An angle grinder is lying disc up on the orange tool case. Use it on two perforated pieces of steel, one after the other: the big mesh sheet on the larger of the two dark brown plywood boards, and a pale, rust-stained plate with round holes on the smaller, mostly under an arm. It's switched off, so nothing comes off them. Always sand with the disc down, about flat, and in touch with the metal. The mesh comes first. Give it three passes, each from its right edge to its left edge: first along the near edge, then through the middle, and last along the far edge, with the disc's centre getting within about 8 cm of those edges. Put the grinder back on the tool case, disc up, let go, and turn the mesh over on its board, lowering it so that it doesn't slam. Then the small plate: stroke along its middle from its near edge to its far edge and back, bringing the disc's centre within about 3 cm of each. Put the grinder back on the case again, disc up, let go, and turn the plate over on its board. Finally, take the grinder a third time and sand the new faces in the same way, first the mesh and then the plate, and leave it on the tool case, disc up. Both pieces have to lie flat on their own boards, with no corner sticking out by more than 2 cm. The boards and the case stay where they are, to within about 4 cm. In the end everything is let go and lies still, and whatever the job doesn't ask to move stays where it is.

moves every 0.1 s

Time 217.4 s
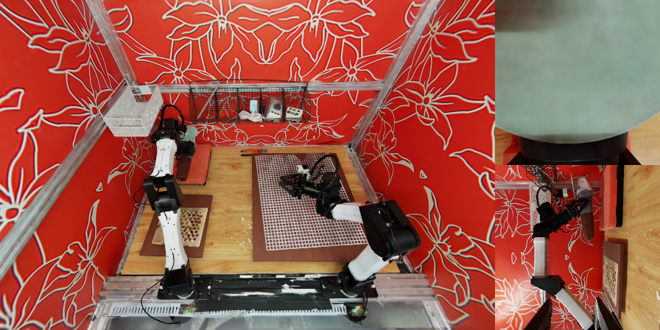C549 R536669377407503536501600496034 L425685435505586552600497495058

L496493487498499502490
L495493487498499502490
L495493487498499502490
L496492489
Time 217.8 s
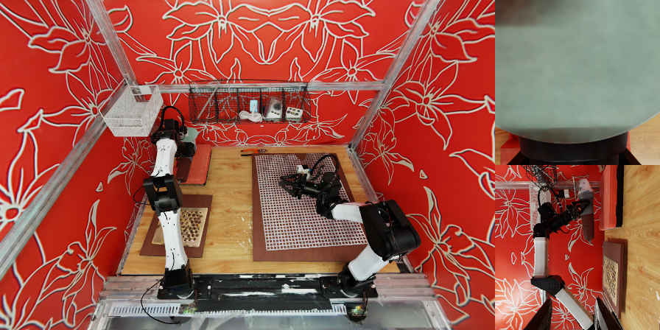C549 R536669377407503536501600496034 L425686433506587549600496495058

L496490491
L496490491
L495490492
L496489492501499502490
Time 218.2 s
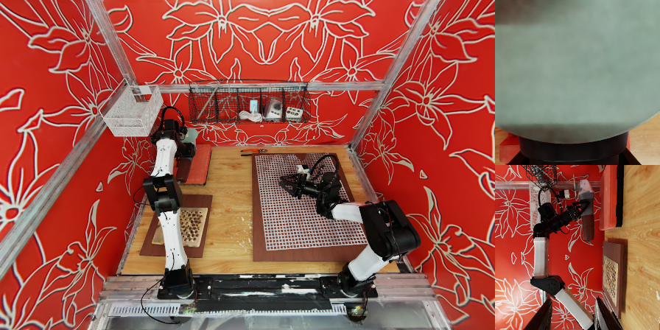C549 R536669377407503536501600496034 L425686432506588548600496495058

L496490494501499502490
L496491497502499502490
L496494500
L497500501
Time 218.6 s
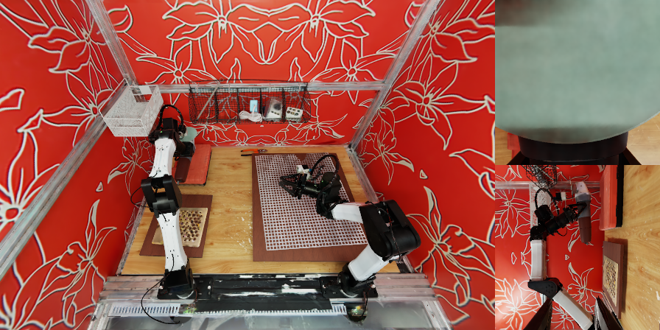C549 R536669377407503536501600496034 L425683431504587549600497496058

L498504503
L498506503
L498504503
L498502504
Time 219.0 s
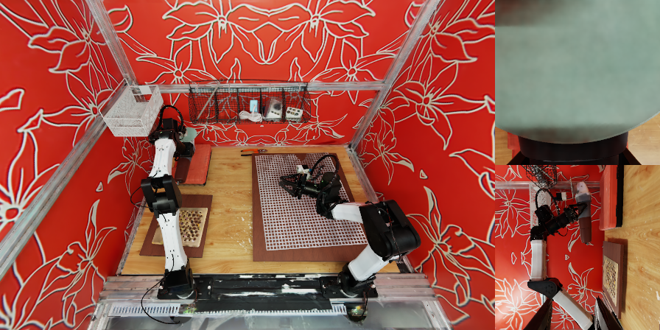C549 R536669377407503536501600496034 L425683430504587549600498496058

L499502504
L499502503
L500502502
L501503501
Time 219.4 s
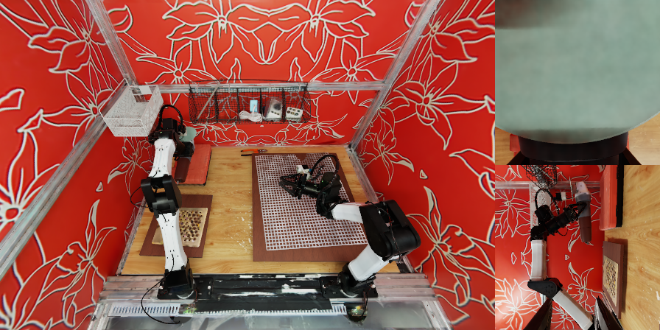C549 R536669377407503536501600496034 L424683431503587550600498496058

L501503501
L501503501
R500500500501500500540 L515500498500501493490
R500500500500500500540 L531497495500502486490
R500500500500500500540 L535496494501502484490
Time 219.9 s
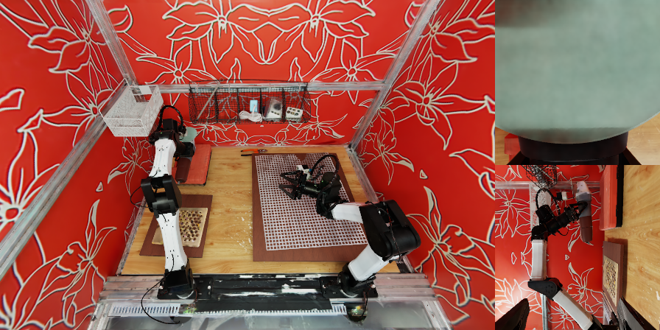C549 R536669377407503536501600496079 L426685431507587549600494496058

R500500500501500500521 L543491488500502479490
R500500500501500500511 L552482484501502476490
L551474486503502477490
L556468486504503475490
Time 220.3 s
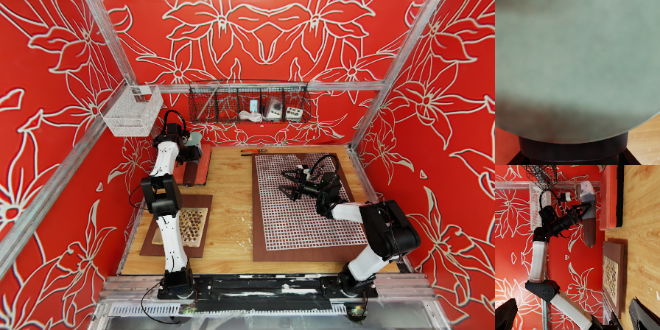C549 R535669377407503536501600496094 L434688427518587546598481498058

L559468486504503473490
L553473487503503474490
L555477484501503472490
L557480482499504470490
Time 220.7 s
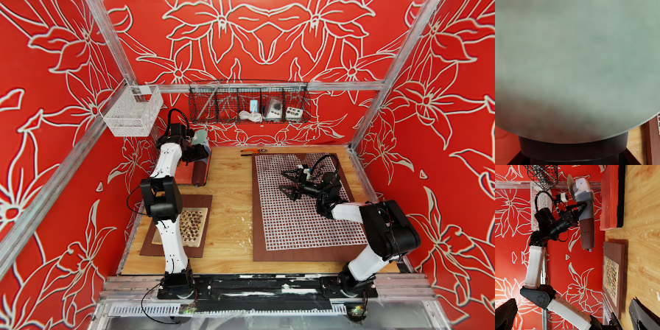C549 R535669377407502536501600496094 L447683424534581549593463497058

L553481484499504472490
L557478482499505471490
L560473482501505469490
L555472483501506471490
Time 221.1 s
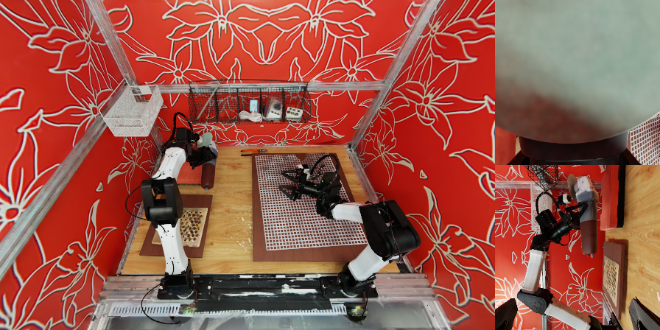C549 R535669377407502536501600497094 L458683420546575548586448500058

L559469482502507469490
L561467482502507468490
L554469484502507471490
L557468482502508470490
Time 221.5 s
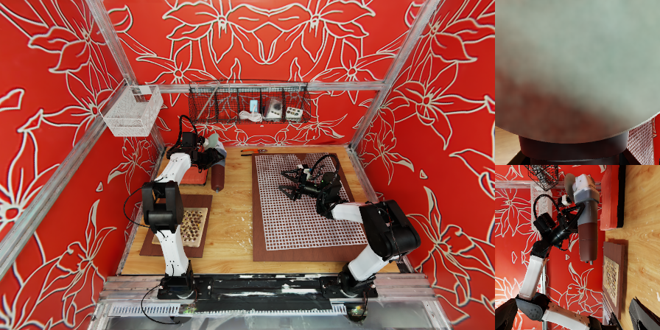C549 R535669377407502536501600497094 L468681417556567548577436501058

L560467482503509468490
L551468483503509471490
L554465482503509470490
L557462482505509469490
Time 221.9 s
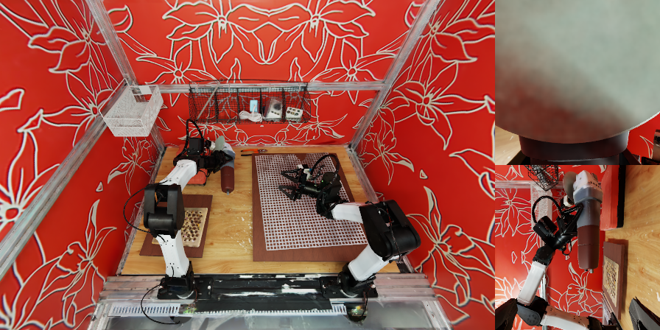C549 R535669377407502536501600497094 L481680413567556549563423503058

L549462484506509472490
L552459483507510471490
L555456483508510470490
L545457486509509474490
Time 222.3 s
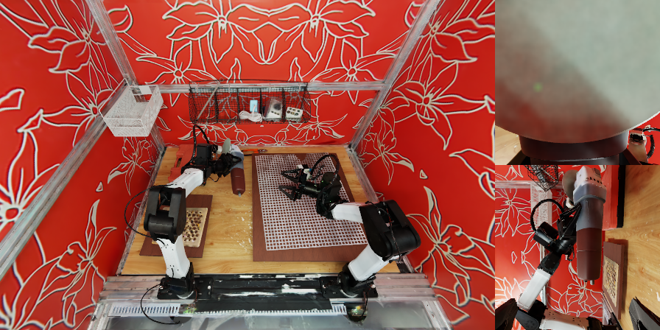C549 R536669377407502536501600497094 L491679410574545550550414504058

L548456484509508472490
L550455482511506471490
L551454481511505469490
L548453482512504471490
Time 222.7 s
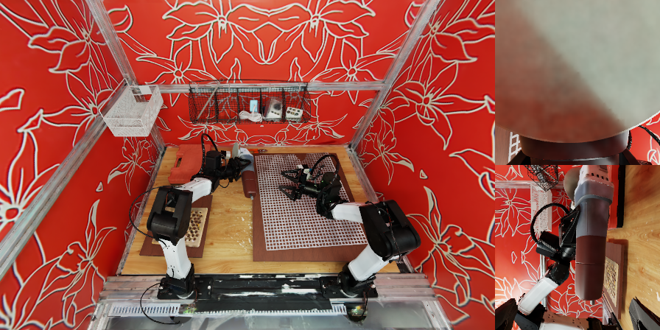C549 R536669377407502536501600497094 L505679404582530549531405507058

L541450486513503473490
L526451494514502478490
L518456498514501480490
L513463500513500482490
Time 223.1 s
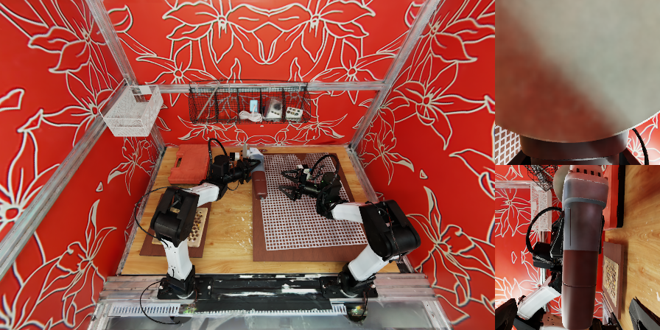C549 R536669377407502536501600497094 L515672400586516548516401504058

L512471499511499484490
L512478499510499486490
L515482497509501487490
L515485496508501488490
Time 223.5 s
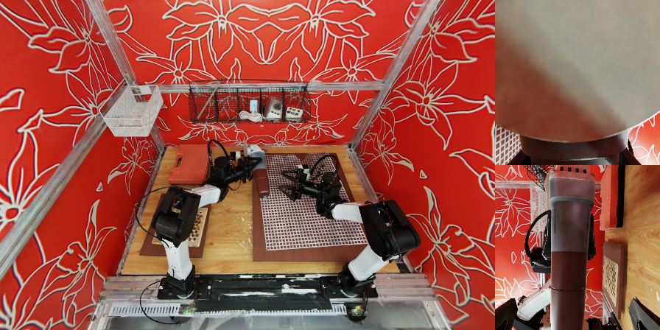C549 R536669377407502536501600497094 L517668399587508549508400502058

L514487497508501488490
L511488498508500488490
L508489501508499490490
L505489502508498491490
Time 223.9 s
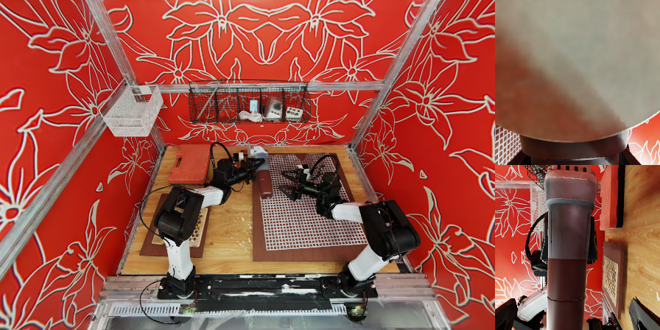C549 R536669377407502536501600497094 L520668398587505548504400503058

L503488503509498492490
L502488503509498492490
L502488503509499492490
L503489502509499493490
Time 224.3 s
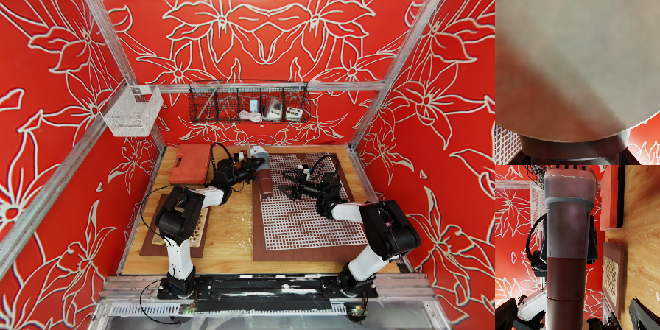C549 R536669377407502536501600497094 L520668398587504549503400502058

L502489502508499494490
L502485500509499494490
L500478499511500494490
L500472499513500494490
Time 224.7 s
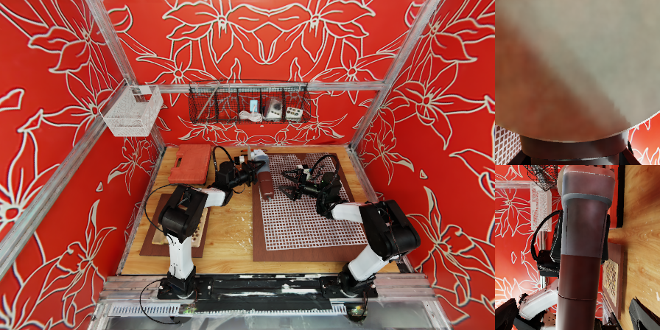C549 R536669377407502536501600497094 L521673399587506550503400507058

L499468499514500494490
L499468499514500494490
L499468499514500494490
R493502508495497502500 L499468499514500494490
R486504516491494504500 L499468499514500494490
R473501522492495504500 L499468499514500494490
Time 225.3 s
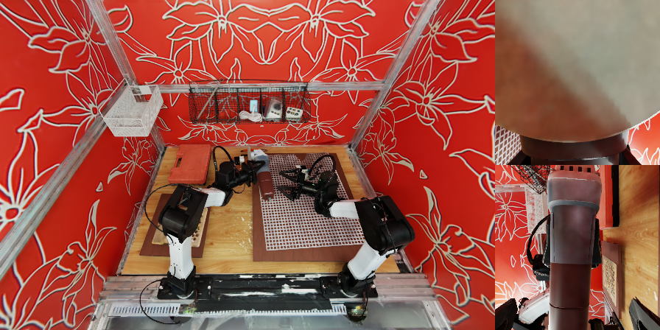C549 R534673381406504535500599490094 L521673399586506550503400508058

R463493520496495504500 L499468499514500494490
R461486513500497504500 L499469499514500494490
R466487513 L499469499514500494490
R474489514500502502500 L499469499514500494490
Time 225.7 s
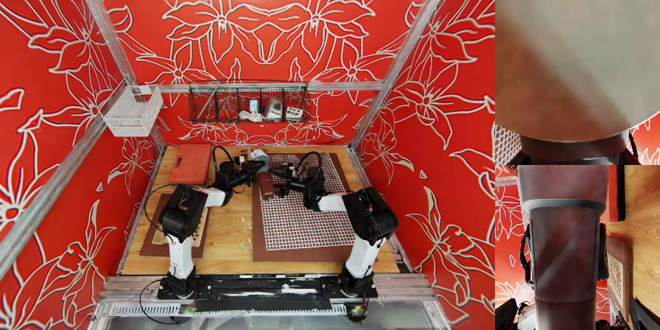C549 R522673384404503529499599487094 L521673399586506550503400508058

R478490515501503502500 L499469499514500494490
R485491512501503501500 L499469499514500494490
R492493509 L499469499514500494490
R497495507 L499469499514500494490
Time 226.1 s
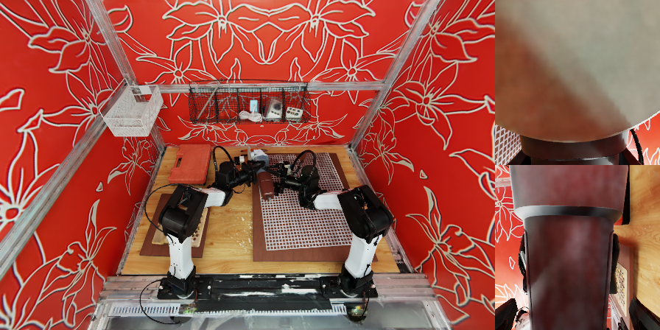C549 R518672385405502530499599488094 L521673399586506550503400508058

R498494506 L500469499514500494490
R498493505 L500469499514500494490
R497493505 L500469499514500494490
R498494504 L499469499514500494490
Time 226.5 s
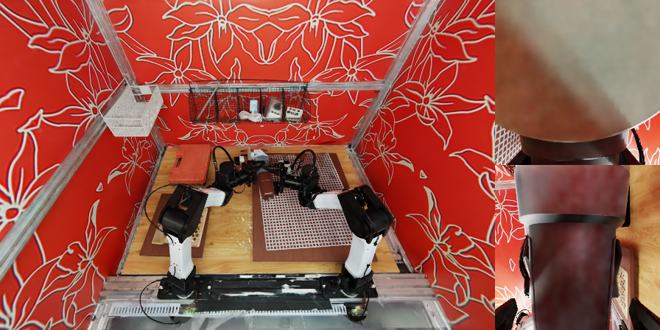C549 R518671387405502531498599488094 L521673399586506550503400508058

R498496502 L499470499514500494490
L499469499514500494490
L500469499514500494490
L500470499514500494490
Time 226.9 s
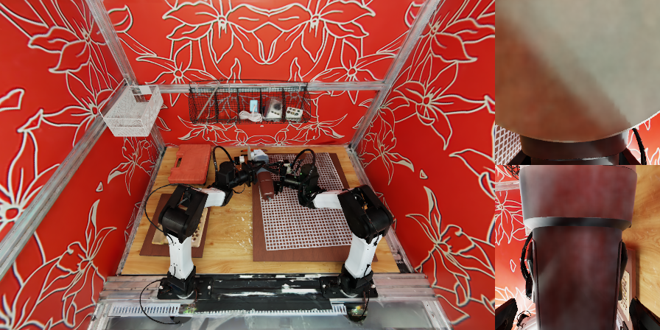C549 R518671387405502531498599488094 L521673399586506550503400508058

L499470499514500494490
L499470499514500494490
R499499500500500500460 L500470499514500494490
R498499501501500500460 L500470499514500494490
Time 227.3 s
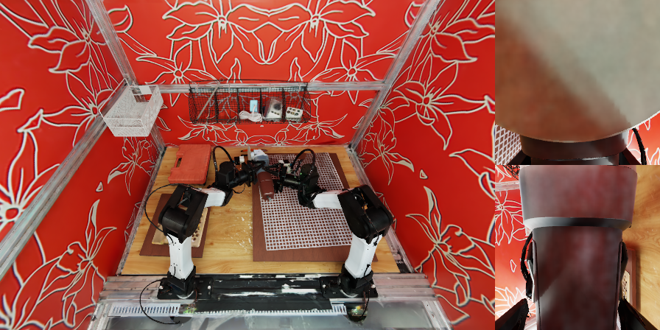C549 R518671387405502531498599488075 L521673399586506550503400508058

R498500501501500500460 L500470499514500494490
R498498501501500500460 L499471499513500494490
R499493500504500502460 L500479499510500496490
R499489500506500503460 L500485499507500497490
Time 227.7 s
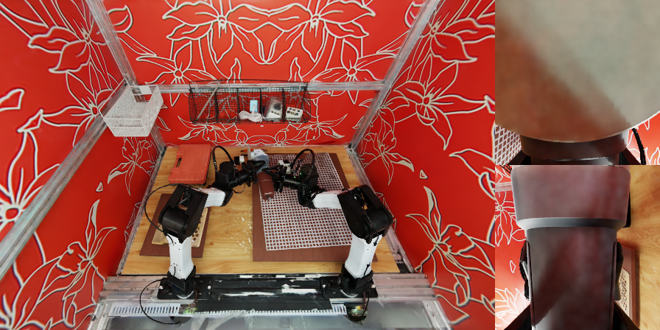C549 R517671387405503531498599487055 L521673399586506550503400507058

R499487499508500503460 L500490499505500498490
R499486499508500503490 L500490499505500498490
R499484499509500504490 L501494499503500498490
R500483499510500504490 L501498499501500499490
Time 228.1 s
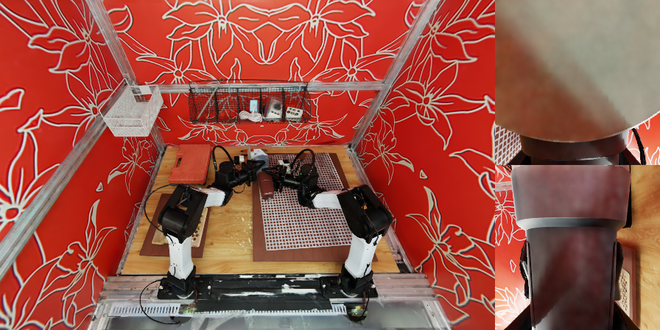C549 R517671387405502531498599488055 L521672399586506550503400506058

R500481499511500504490 L501501499500500499490
R500479498512500504490 L501504499498500500490
R500477498513500505490 L502506499497500500490
R500475498514500505490 L502509499496501500490
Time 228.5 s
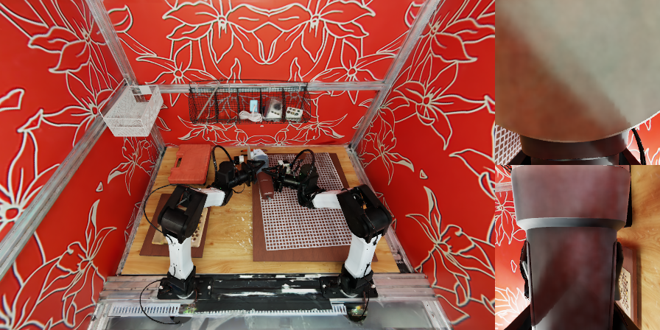C549 R517671387405502531497599487055 L521673399586507550504400507058

R500476498514500505490 L502509499497501500490
R501476498514500504490 L502509499497501500490
R501475498515500504490 L502508499
R501475498515500504490 L502508499
R501475498515500504490 L502508499
R501475498515500504490 L502508499
R501476498515500504490 L502508499
R501476498514500504490 L502508499
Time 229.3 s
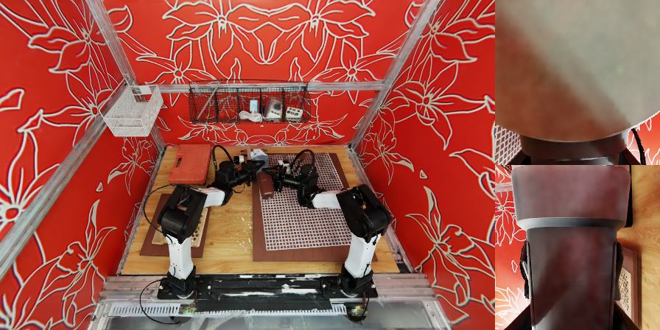C549 R517671387405501531497599487055 L521673399586507550504400507058

R500477498514500504490 L502508499
R500477498513500504490 L502509498497501500490
R500478497513500504490 L502509499497500500490
R500479497512500504490 L502510498496500500490
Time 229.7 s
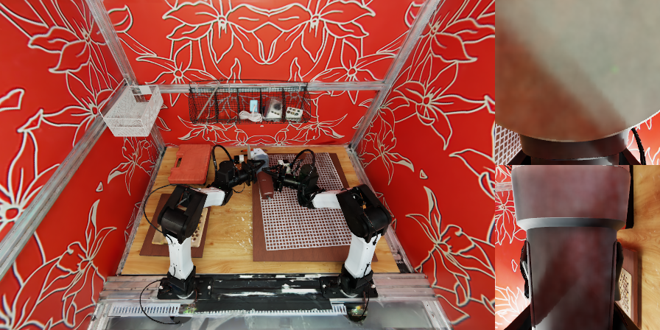C549 R517670387405501532497599489055 L521672399586506550504400505058

R500479497512500504490 L502510498496500500490
R500480498511500504490 L501511498495500500490
R500481498510500504490 L501511499494500500490
R500481498509500504490 L501512499494500500490
R500481498509500504490 L501511499494500500490
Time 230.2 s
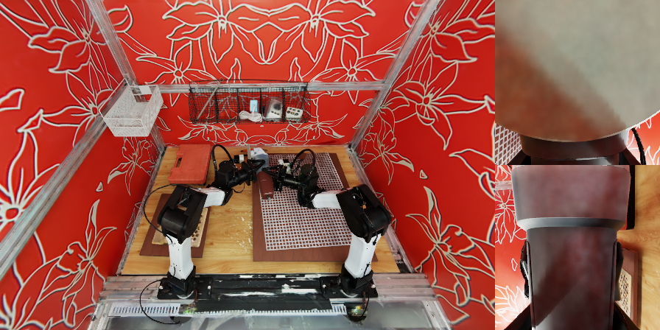C549 R517670387405500532497599490055 L521671399586506550504400504058

R502466497516501506490 L501514498493500501537
R503451495523501509490 L501516499493500503537
R503447495524501510490 L500518498494501504531
R503442495525501511490 L484535492492500510500
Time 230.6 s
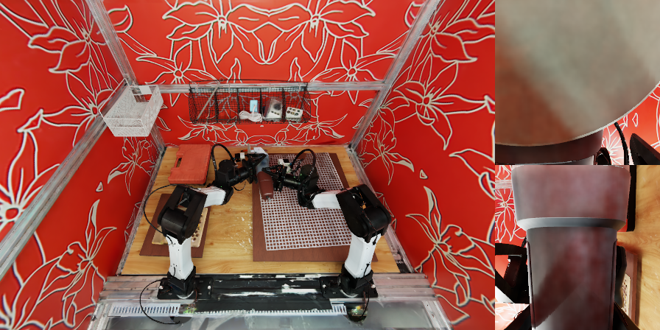C549 R517670387405499532497600493055 L522666399587500549497400505094

R503441495525501511490 L471540484491500512500
R504443495523501511490 L470544483490500512500
R506446497521502510490 L464546480490500512500
R509449501520503510490 L459547480490498512500
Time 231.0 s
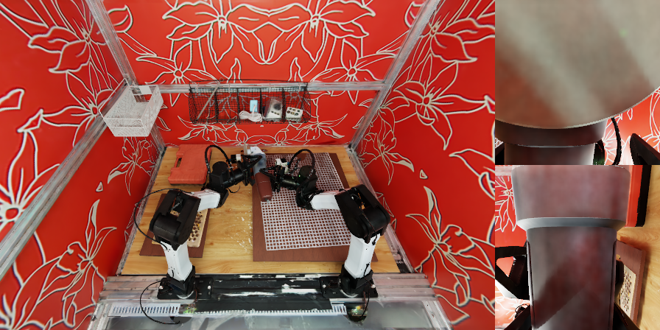C549 R514667384404496528495600498055 L516663393588499547495400506094

R512451504518505510490 L456549480490497513500
R518452503519505506490 L454543482490495513500
R525454502519504503490 L455539483490493513500
R529456500519503500490 L455539482489491513500
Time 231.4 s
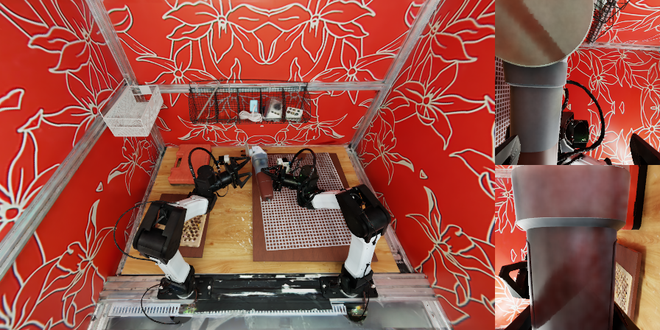C549 R517669386405498530498600498055 L504656387587494550494400500094

R534455492519501496490 L457544483485489514500
R535451481521498493490 L459550486480486515500
R534449473523494491490 L459552489477485515500
R522447473524491495490 L468562495476487516500
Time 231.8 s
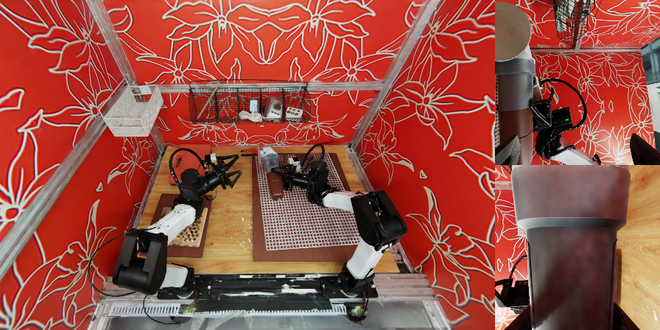C549 R529670387407510535510599497055 L494643379583490556492401494094

R510450476523490499490 L477575504475489516500
R500456480520490502490 L486588511473491516500
R498460482517491503490 L488590512474493515500
R498458483517492504490 L489586511476493515500
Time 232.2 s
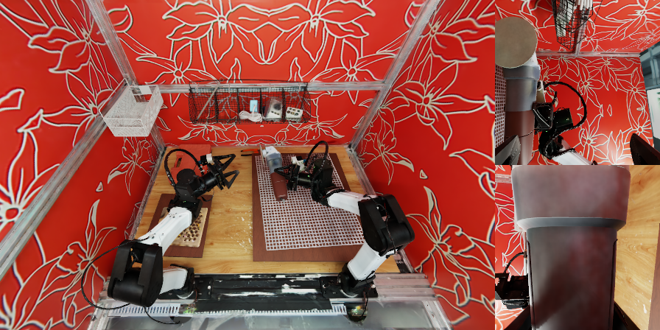C549 R531669386407513534514599500055 L492643378581493558493400497094

R498455484518492505490 L489584511477494515500
R497454485519492506490 L490576509479495514500
R508458481519491502490 L482550499483492513500
R519468478517491497490 L475523489487491511500
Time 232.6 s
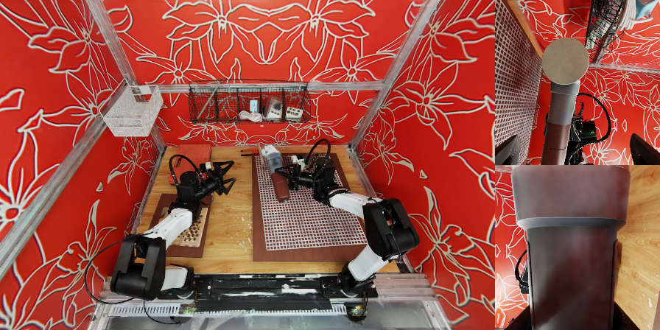C549 R532663381405511528513599505055 L488657381576507564500401511094

R529480478514492492490 L470501482490489509500
R525490488510496493490 L478499483493492507500
R525501490506497492490 L478502484491492507500
R524508489503497492490 L476504485488492507500
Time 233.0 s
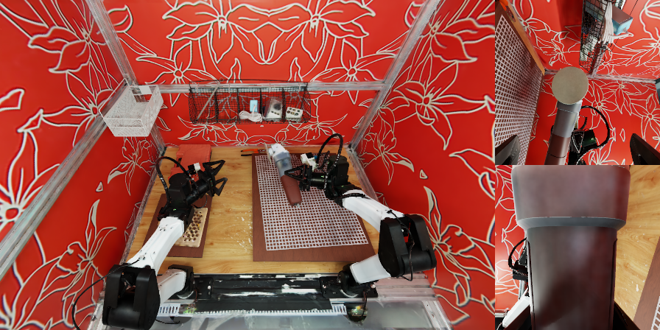C549 R540660375405516527521597515055 L480650377568508572501401510094

R528508484501495491490 L470497482488489506500
R521502486501495494490 L479495484491493506500
R520497483502493496490 L480495483491493506500
R520494479503492497490 L477499483489492505500
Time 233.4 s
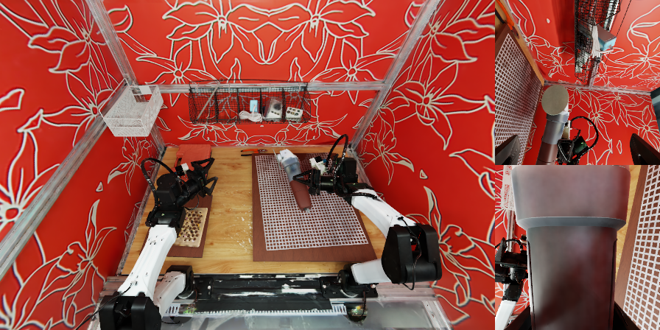C549 R550664372409528529533594513055 L471643373560509579500401512094

R524495476502492497490 L471495480488490505500
R518495479501493500490 L479496482490493505500
R517496478499494501490 L481494482491494505500
R516498476497494501490 L481496482491493505500
